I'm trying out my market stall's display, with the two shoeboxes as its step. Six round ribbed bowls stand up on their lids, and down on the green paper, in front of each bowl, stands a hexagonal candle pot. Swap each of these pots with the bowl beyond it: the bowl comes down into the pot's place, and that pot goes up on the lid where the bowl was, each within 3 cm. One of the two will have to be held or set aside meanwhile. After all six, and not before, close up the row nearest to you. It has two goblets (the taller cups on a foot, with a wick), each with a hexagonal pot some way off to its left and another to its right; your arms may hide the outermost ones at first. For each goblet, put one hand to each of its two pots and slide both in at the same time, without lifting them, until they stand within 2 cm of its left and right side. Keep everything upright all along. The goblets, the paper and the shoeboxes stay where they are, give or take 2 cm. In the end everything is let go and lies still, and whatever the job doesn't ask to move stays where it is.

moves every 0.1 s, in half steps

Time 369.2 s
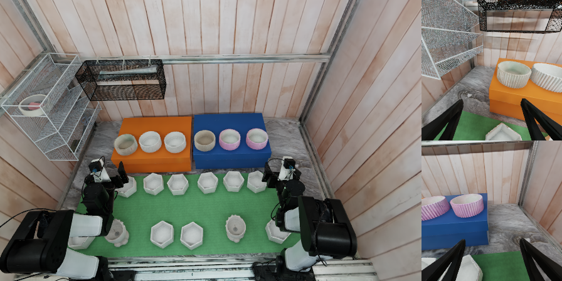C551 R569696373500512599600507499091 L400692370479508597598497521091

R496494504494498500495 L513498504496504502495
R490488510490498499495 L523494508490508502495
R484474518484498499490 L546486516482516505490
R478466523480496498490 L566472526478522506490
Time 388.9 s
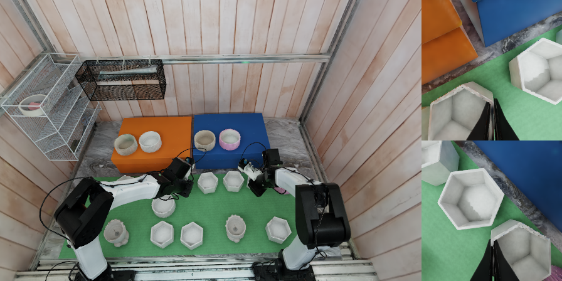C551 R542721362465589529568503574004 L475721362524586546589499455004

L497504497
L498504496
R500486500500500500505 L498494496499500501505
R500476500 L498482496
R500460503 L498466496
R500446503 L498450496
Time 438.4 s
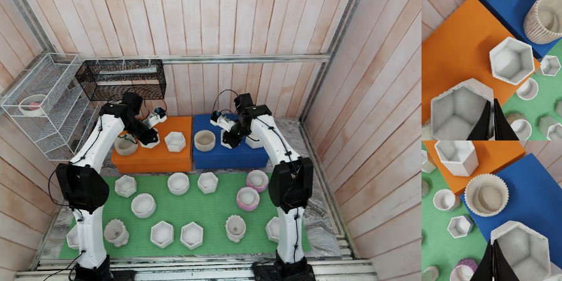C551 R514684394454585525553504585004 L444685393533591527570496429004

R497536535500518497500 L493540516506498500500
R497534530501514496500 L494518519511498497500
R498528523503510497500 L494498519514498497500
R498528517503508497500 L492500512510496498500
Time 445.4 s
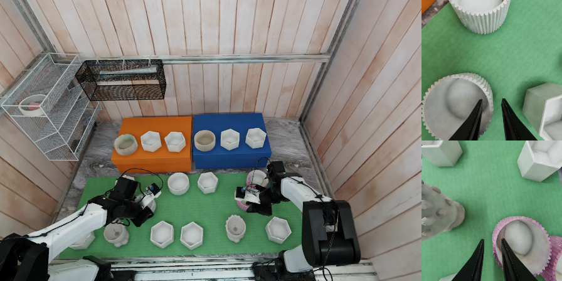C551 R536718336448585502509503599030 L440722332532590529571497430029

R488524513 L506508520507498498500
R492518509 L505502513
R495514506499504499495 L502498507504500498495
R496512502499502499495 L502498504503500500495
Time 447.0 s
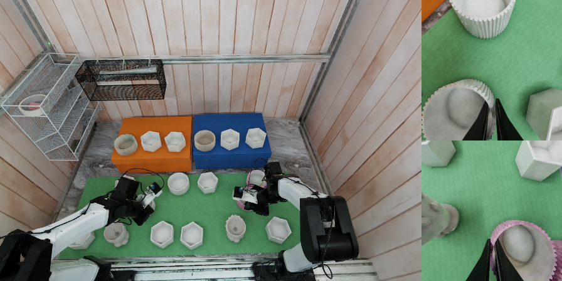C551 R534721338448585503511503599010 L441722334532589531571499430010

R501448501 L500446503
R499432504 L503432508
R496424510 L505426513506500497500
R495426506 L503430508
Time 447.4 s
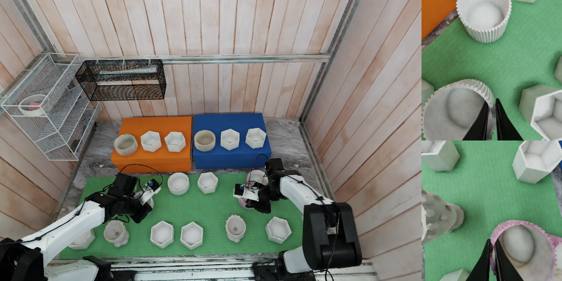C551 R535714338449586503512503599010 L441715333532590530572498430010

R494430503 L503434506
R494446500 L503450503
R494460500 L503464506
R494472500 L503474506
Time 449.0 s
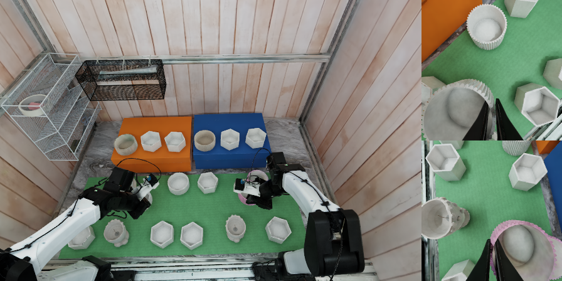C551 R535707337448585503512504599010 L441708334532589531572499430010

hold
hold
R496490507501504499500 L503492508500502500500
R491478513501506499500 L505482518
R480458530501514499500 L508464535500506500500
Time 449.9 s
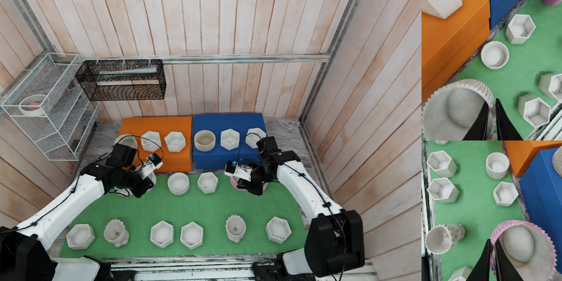C551 R524690348446583512523500597010 L445692350536587533568500426010

R460446583490554493500 L507444556492516503500
R475482570490550493500 L504482534490514505500
R485508557490544493500 L501514520487514505500
R499552542493534493500 L496558502487510505500
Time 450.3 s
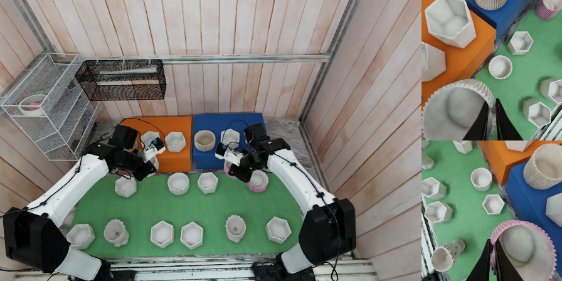C551 R518685356449584518540505592010 L447686359537588531563500423010

R503576538498526493500 L496582496489506503500
R505594532503518494500 L497598494493504502500
R506606525504514493500 L496608496
R505602527505510494500 L497606503
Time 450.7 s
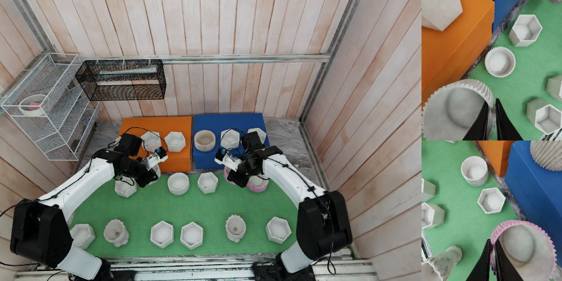C551 R518698357451586517546508589010 L446699357536590526562497422010

R505598530510508495500 L497602506
R504596531511506497500 L497598509
R505572530513506495500 L497572509
R507560528510506495500 L497560509
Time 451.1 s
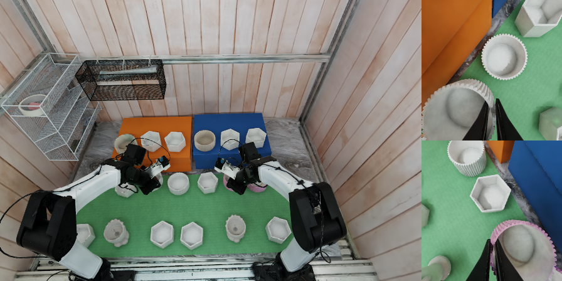C551 R518711357452586517546508588010 L446712357536590526562497422010

R507550528511506497500 L499552507
R508552524510506495500 L497554500
R510554515507506496500 L494556495
R510544515505508494500 L494546492
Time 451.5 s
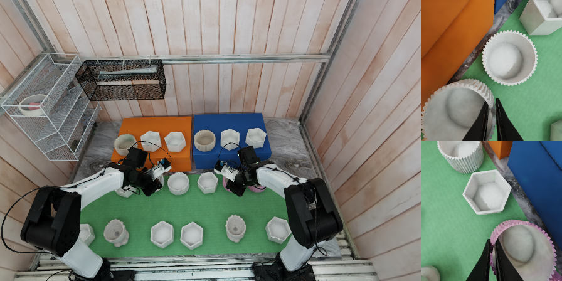C551 R517716359451585519546507589010 L447717359537589528562499422010

R510536515507508496500 L494538492
R510526515505506494500 L494530492
R512524511505506494500 L493528490
R512522511503506494500 L493528488
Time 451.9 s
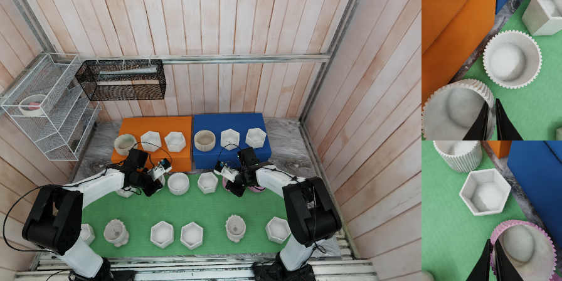C551 R517718359451585520546506589010 L447718360537588529562500422010

R513522509503506494500 L491526486494502503500
R512522508503506494521 L491526483494502503521
R513522509503506494521 L491526483494502503521
R513520504501506493513 L491526483493500502513
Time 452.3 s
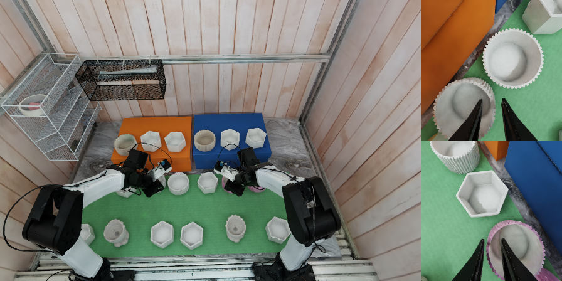C551 R517718361451584522546503588029 L447719359537588529561500421029

R513520498498506493500 L492520485493500502500
R510514495497504494500 L495512490
R507508498 L500504494
R510490495 L496492493
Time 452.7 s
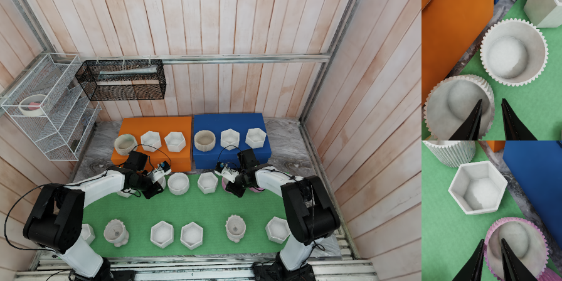C551 R518720361454586523548503588029 L446721358537589527561499421029

R514476491 L491480489
R524448484 L481456482
R532420483 L474432478
R516402498504502504500 L464406491503496500500
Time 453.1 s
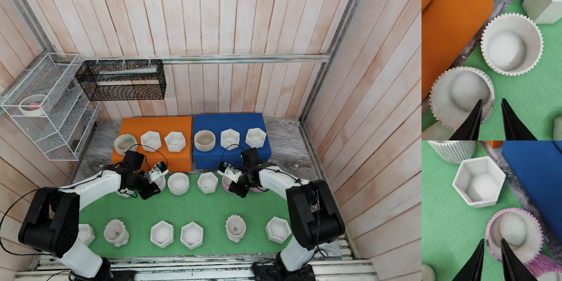C551 R522716359455587522550504586029 L443718356536590526562498422029

R493398516504502504500 L461394510503494500500
R463400534503506506500 L454390537503492500500
R446400546500510506500 L448392547500488500500
R428400556499514504500 L442396553497486500500
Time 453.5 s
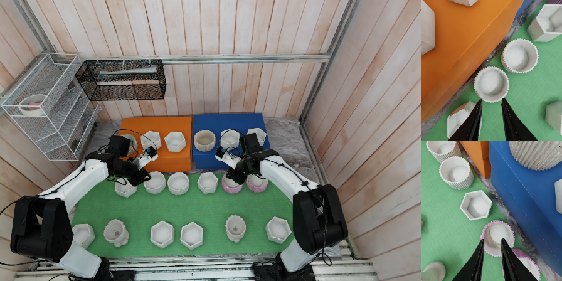C551 R517699367453584529553500585029 L435701364535588533567501426029

R426406562494518503500 L442406553492486500500
R426414565494522503500 L441416551489486500500
R426420567494524503500 L439420550489484500500
R435440557493522502500 L447438538490486499500
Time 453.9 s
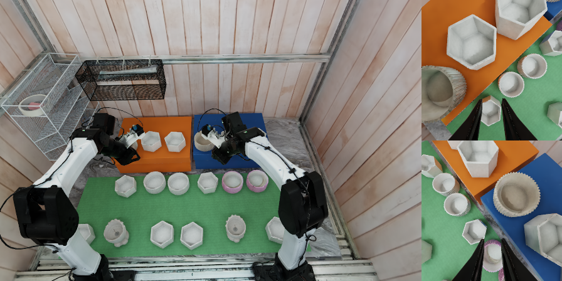C551 R503685381454582534560501580029 L424686378531588536574501433029

R446460546493518502500 L458458527490490499500
R463476531493516499500 L471478514490492499500
R472482521493512499500 L478484512490494499500
R478480515497510500500 L485482510494496500500
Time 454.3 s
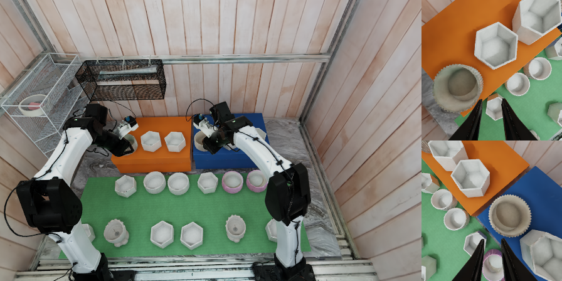C551 R496682388456582536566502575029 L419683382530589535577499436029

R479484513499508501500 L488482510497496500500
R481488512 L489486509
R479490513 L489488509499496499500
R479492511500502500500 L488490510
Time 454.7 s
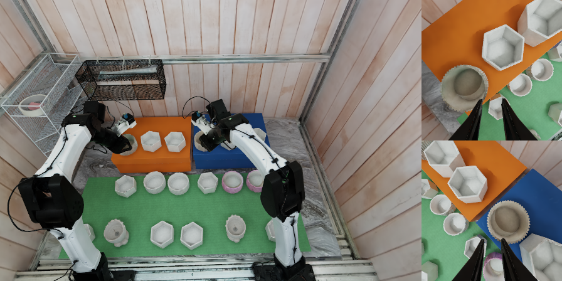C551 R494682390457583537568503573029 L417682384529589535578499438029

R480490509 L489488509499496499500
R480488509501502501500 L490486510
R480488509 L492486512500496500500
R485490505 L495488506
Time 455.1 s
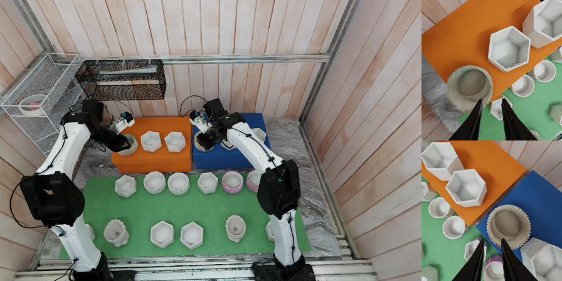C551 R492682392458583537569503572029 L415682386529589535579498439029

R487488502 L497490503
R490488499 L497488500
R490486499 L497488500
R490486499 L497488500
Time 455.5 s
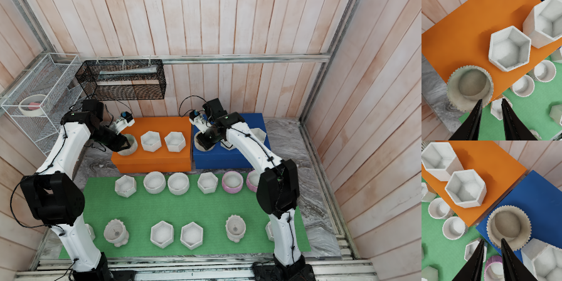C551 R492682392458583537570503572029 L415682386529589535579498439029

R490486499 L497488500
R492488500 L499490501
R496494499 L500496500
hold
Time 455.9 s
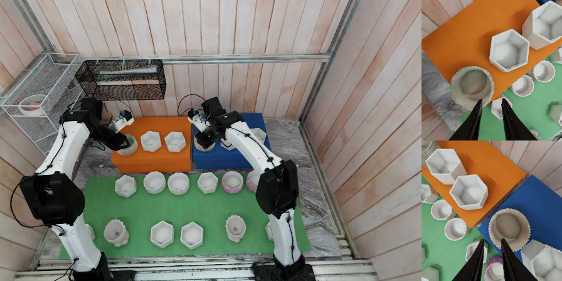C551 R490680392457582538569503572029 L415681387529589536579499439029

hold
hold
hold
hold
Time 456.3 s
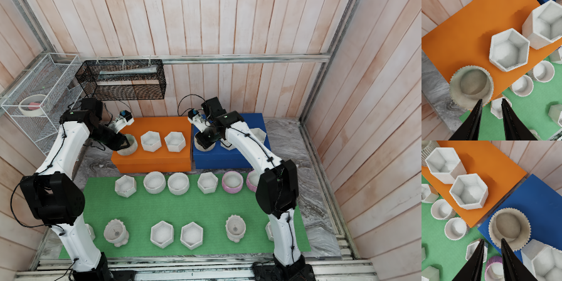C551 R491680392457582537569503572029 L415681386529589535580498439029

R493510504 L502510504
R488518507 L505520510
R479532516 L510536518
R471540522501502501500 L516552524
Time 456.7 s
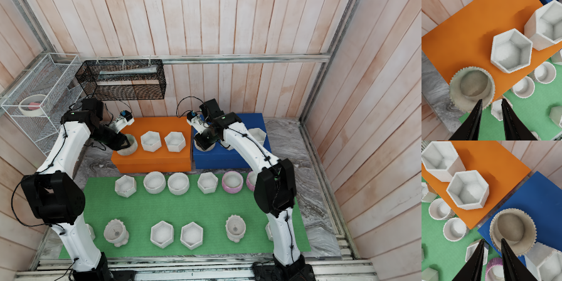C551 R489684393458583536569504572029 L415683388529589535580498440029

R473540526 L516560524
R474534528506502503500 L518556525
R480520525506502503500 L515540522
R484512523507502504500 L512530519
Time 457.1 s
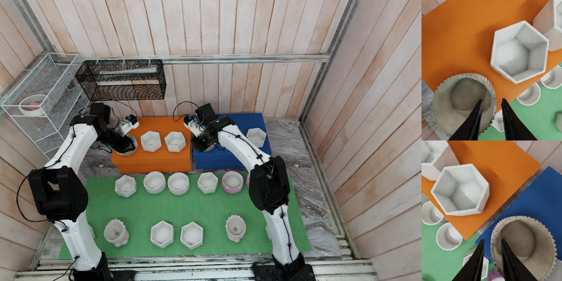C551 R486691395459584535569504572029 L417690390529589534580497440029

R489504517506502503500 L507520512
R492496514506500503500 L506516508
R493494510506500503495 L504514504501500501495
R495492509506500503495 L504514501500500503495
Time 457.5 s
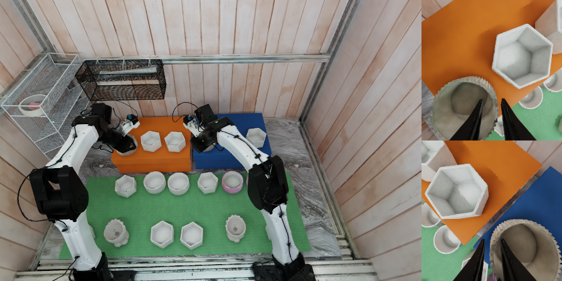C551 R485692396459584536570503572028 L418691392529589536580498440028

R496492507506500503490 L504514501499500501490
R496494507503500503490 L504512501499500501490
R496494504503500503490 L504510498499500501490
R497496503501500501492 L503508500500500503491
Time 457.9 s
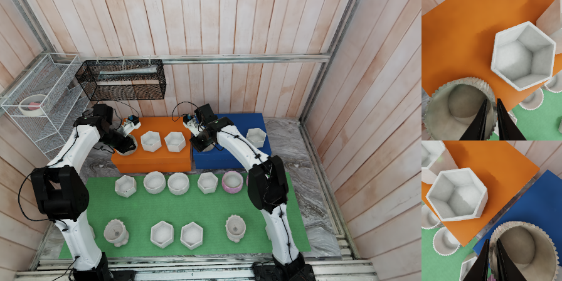C551 R485692397458583538570503572012 L418692392529589535580498440012

R499496501501500501493 L500504500501500501493
R500498500500500500495 L497500500500500500495
R499498499500500500495 L499500499500500500495
R500498500500500500495 L499500499500500500495
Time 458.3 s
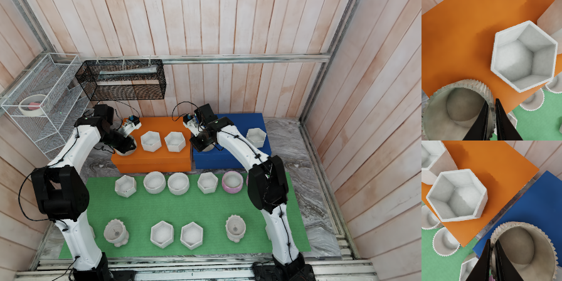C551 R485692397458583538570503572010 L418692392528589535580498440009

R500498500500500500505 L499500499500500500505
R498490496 L498492496
R498482493 L500484492
R500470486 L501472487
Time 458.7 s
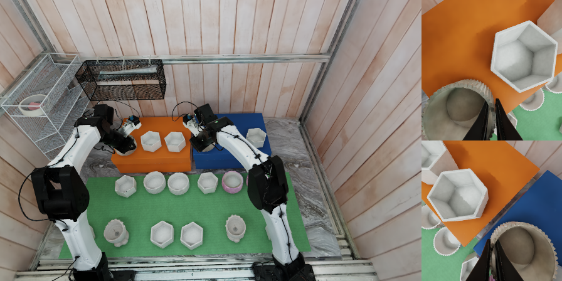C551 R484691397458583537570503572010 L418692392528589535580498440009

R501458484 L501460482
R502448483 L501448476
R504440484 L501438473
R505448489 L501438476
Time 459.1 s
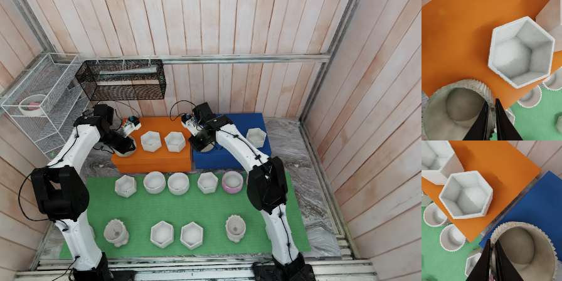C551 R484689395458584536569504572010 L418692390528590532580496441009

R505456491 L502440483
R508460494506502503500 L501442490508502500500
R508460497506502503500 L501442496511502500500
R507460498507500504500 L500442497511502500500
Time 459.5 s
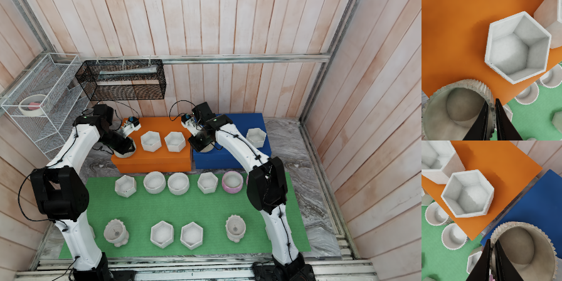C551 R484689394459584535570504572010 L418692388528591530580495441009

R507460498507500504500 L503444497511502500500
R506460500509500503500 L503446500511502500500
R506464500507500504500 L503460503511502500500
R504476501 L502482504506500500500
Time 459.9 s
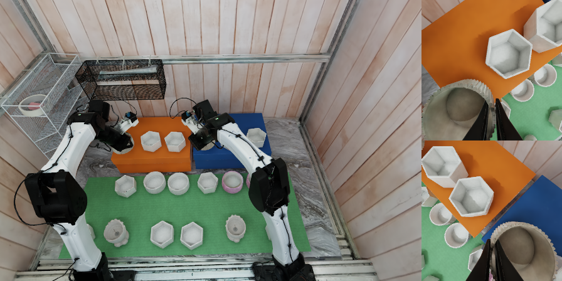C551 R484684393458583537570503572010 L418684388528589535580498441009

R501494501
R500506503 L502510504
R500508503 L500510503
R500508503 L500510503
R500508503 L500510503
R499508501 L500510503
R499508501 L500510503
R497508500 L500510503
R499508501 L500510503
R499508501 L500510503
R498508487 L491510492
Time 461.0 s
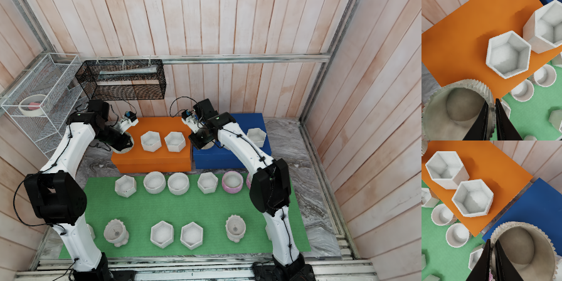C551 R484683393457582538570503572010 L418684388528589536580498441009

R501508473 L482508481
R505510445499496499500 L466508457
R506494421 L451496438
R499472436507496504500 L459476448506502500500
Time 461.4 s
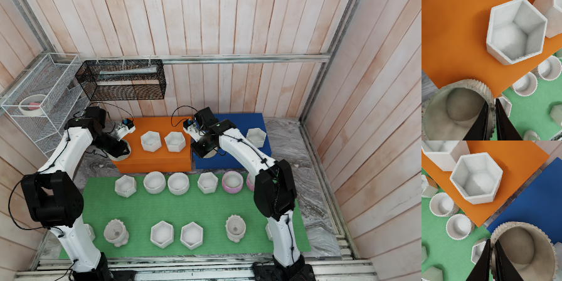C551 R486688385459585533568505573010 L413690382527591531581495442009

R495462438511496505500 L459462448511504500500
R498470438510496507500 L461466442511506500500
R506488421506498503500 L454480424507506498500
R504496411504496501500 L446484420504504498500
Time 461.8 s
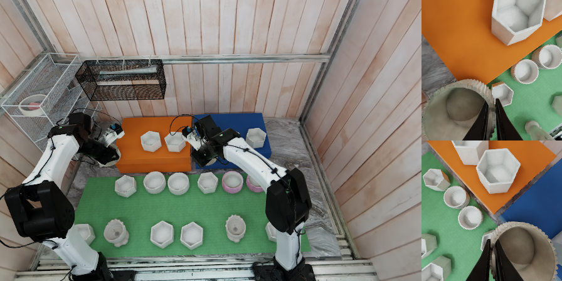C551 R487686373457584533565504576010 L405687374527590534582497442009

R503496412506498503500 L448482421507506498500
R504498414506498503500 L452484419504506498500
R505496445504500504500 L474486440503508497500
R505510450504502504500 L484492450503508497500
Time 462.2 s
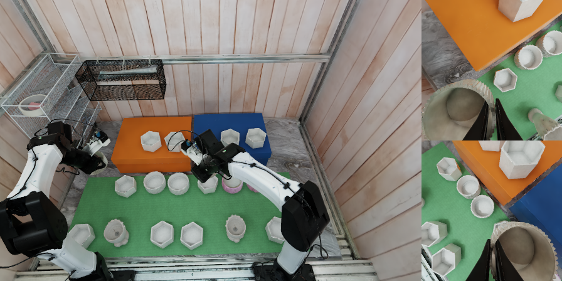C551 R487687360455583532563504578010 L396687365526590535582499443009

R505526450506502503500 L490502452501508496500
R506544432504500501500 L484508444501506496500
R501528449 L486498457503504497500
R500522456506500505500 L496510469504506498500
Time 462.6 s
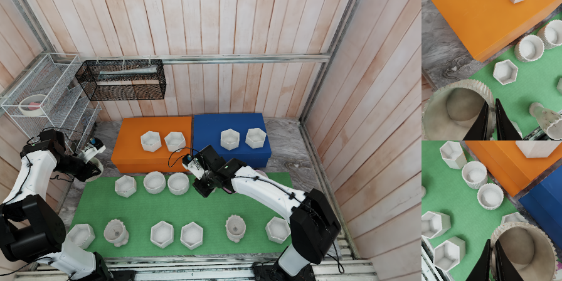C551 R488694350456585530561504579010 L392690359527590534582497442009

R500524456507502507500 L505524477506506497500
R505538439504500504500 L505542477504506496500
R504528452 L501528484506502497500
R502530463504502504500 L498534493508502500500
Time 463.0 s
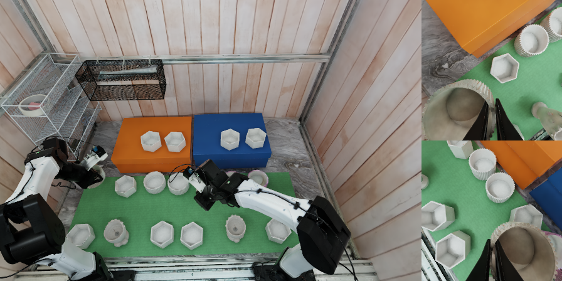C551 R489700340454584529559504581010 L392698356528590532581496441009

R502534466507504504500 L498546496510502498500
R504548455506502503500 L500566492507502498500
R503562465 L498572493507502498500
R501568484504504504500 L497576500508502500500
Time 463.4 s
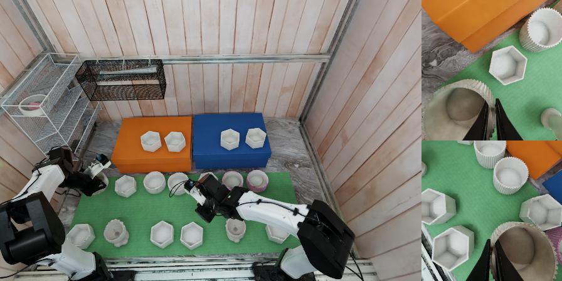C551 R490709333454584528558504582010 L392709354528590533581496441009

R499548501506506505500 L497552506508502500500
R495544506506504505500 L497546506507502498500
R493544507506504503500 L497536506507502498500
R496544504 L500536503
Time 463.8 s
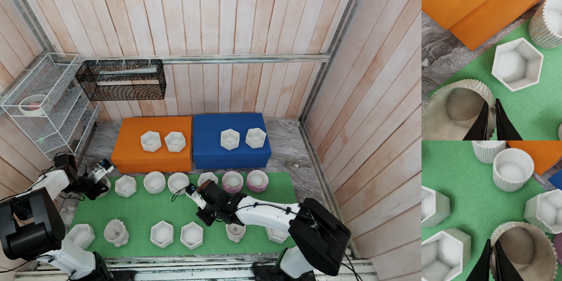C551 R490715333452582530558504581010 L391717355527590535580499440009

R501544501 L504536496
R501534501 L504528496
R503528500 L504520496
R503522500 L505512494
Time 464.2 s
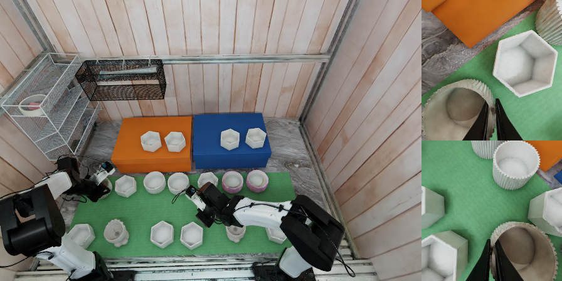C551 R489719334452582531558504581010 L391721356527590536580500440009

R506520497 L505508491
R506518497 L507506490
R507518496 L508506488498500493500
R508520494498502496521 L508506488497500494521
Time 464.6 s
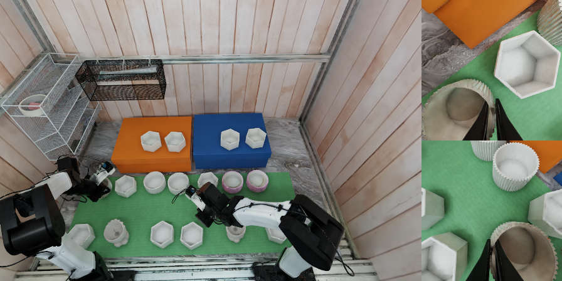C551 R488719334451581532558503581013 L391721356527589537580500440013

R508520494498502496521 L508506488497500494521
R510518493498502496513 L507506487497500494513
R511518491497502494500 L507506487
R510512493 L504504490
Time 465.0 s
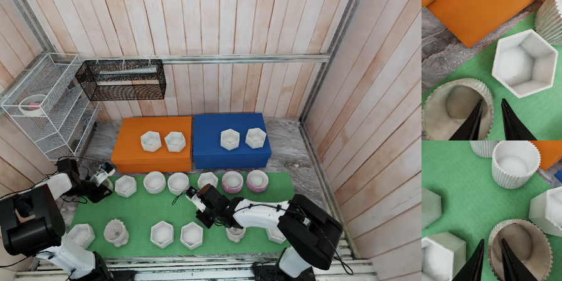C551 R489720334452581533559502581030 L392722355529589536580499441029

R506506497 L503502494
R511492491 L498490490
R518480487 L494478486
R530454476 L488456478
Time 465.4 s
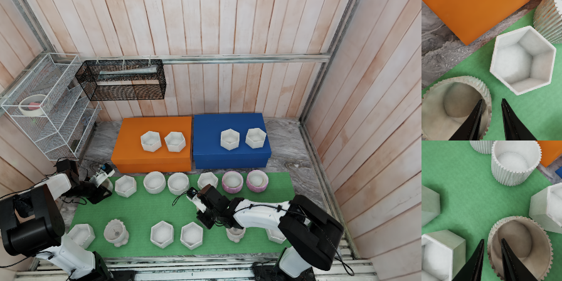C551 R490721333453582532559502580030 L392722354529589535580497441029

R537428472 L484432476
R532426489499504501500 L498424482503506503500
R526442505499506499500 L512430490503510503500
R514470541496512496500 L545454496501514501500
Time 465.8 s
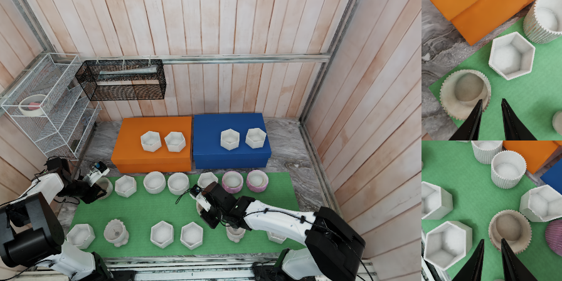C551 R494710331453582533560503580030 L391713351529589535580498440029

R505480571497520497500 L566472499500518500500
R501486564499516499500 L560480504501514501500
R496490565500516500500 L555484502501510501500
R495488564501516501500 L551490501500508500500
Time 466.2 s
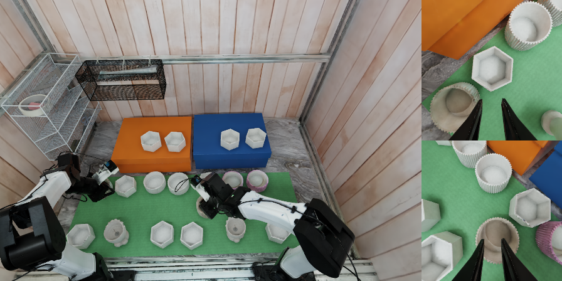C551 R494711340457583535567503575030 L400711351533589532573498432029

R494486574503518503500 L551492501500506500500
R494486568503516503500 L547492503499506501500
R495482555504512504500 L533490503
R493480548504510504500 L524490506503500503500
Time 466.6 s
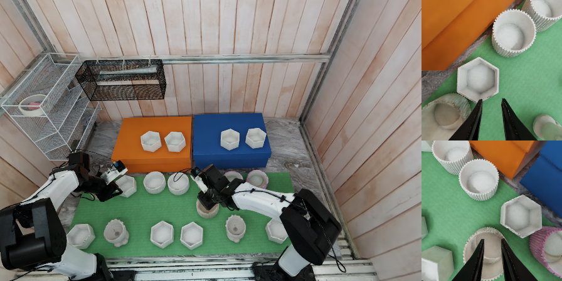C551 R493712348460584537571502570030 L407711351536589529569496428029

R494482544504510504500 L519490506503500503500
R494484541504510504500 L516490507
R497484538504508504500 L516490507503500506500
R498484537504508504500 L513490507
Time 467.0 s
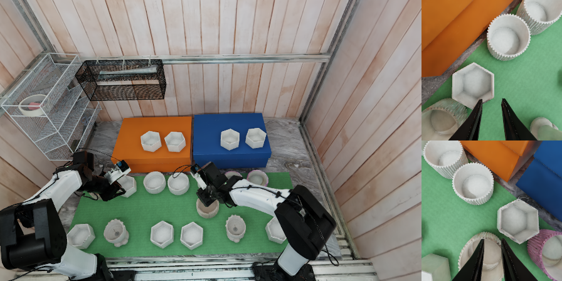C551 R493712351462584539574502567030 L411711351537588528567495426029

R497482538506508505500 L513490507503500506500
R496482540506508505500 L510490507503500506500
R495482534504506504500 L506492505503498506500
R495480528504506504500 L500492506503498506500
